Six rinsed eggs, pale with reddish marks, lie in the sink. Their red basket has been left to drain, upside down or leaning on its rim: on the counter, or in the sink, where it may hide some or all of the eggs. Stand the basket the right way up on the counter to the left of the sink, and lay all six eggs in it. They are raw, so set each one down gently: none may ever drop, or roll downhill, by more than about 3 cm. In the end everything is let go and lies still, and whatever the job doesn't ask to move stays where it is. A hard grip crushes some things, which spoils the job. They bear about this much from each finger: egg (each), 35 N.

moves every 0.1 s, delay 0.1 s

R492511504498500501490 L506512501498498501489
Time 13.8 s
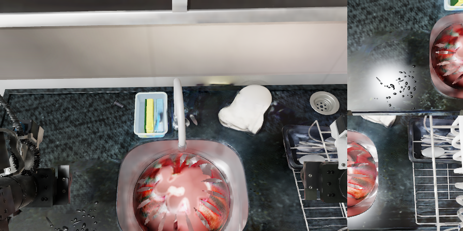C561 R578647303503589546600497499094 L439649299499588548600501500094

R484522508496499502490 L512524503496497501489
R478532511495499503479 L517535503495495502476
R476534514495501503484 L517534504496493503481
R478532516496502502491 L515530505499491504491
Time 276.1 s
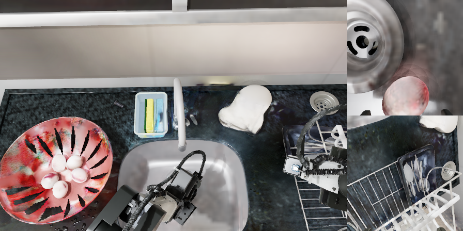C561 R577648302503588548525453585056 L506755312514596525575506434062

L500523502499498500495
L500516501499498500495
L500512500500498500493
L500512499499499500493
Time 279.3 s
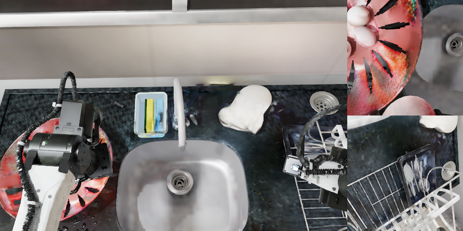C561 R577648302503588548525453585056 L455676313499597523597496523047

L475505489493492498500
L475508491494492498500
L470516492493490498500
L475514492494492499500
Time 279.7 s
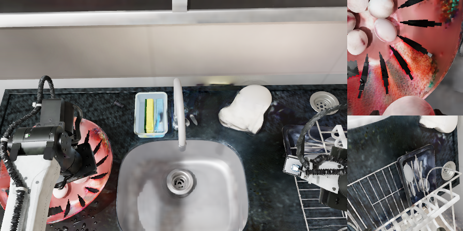C561 R577648302503588548525453585056 L445681313498599515594497534047

L480520492494492498500
L484524492495492498500
L483528494494491498500
L484526495495491498500
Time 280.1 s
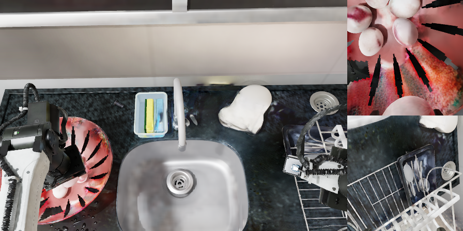C561 R577648302503588548525453585056 L438688312498600508590498544047

L490516496497494499500
L495512494498495499500
L497510494498495499500
L497512493497495499500
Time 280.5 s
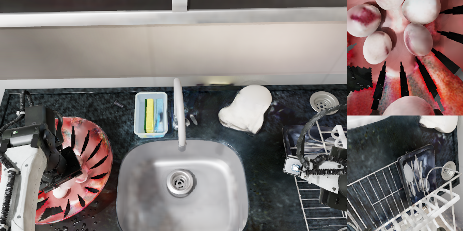C561 R577648302503588548525453585056 L435695313499600504587499550047

L497512492497495499500
L498511491497495499500
L498509491498496499500
L498508492497496499500
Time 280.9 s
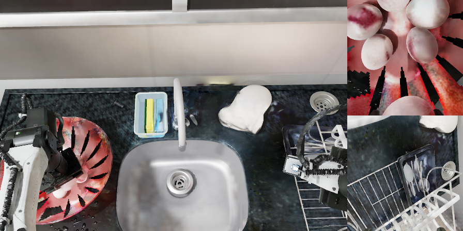C561 R577648302503588548525453585056 L434699313499600503585500553047

L498508492497496499500
L499506492497497499500
L499503491498498499500
L500500490
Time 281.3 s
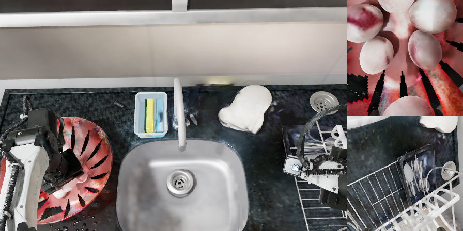C561 R577648302503588548525453585056 L433701313499600502583500555047

L500500489
L500499490
L500499490
L500497491
